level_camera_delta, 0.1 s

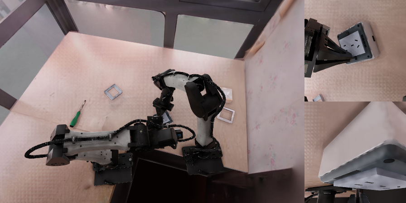R 20 805 344, -27 80 -53, 89 0 -45, 5. L 13 705 245, 23 78 58, 4 59 -81, 94. Camera 865, -2 88 48, 100 2 0

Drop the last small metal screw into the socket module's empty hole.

R501504499498500499495 L500500500500500500500
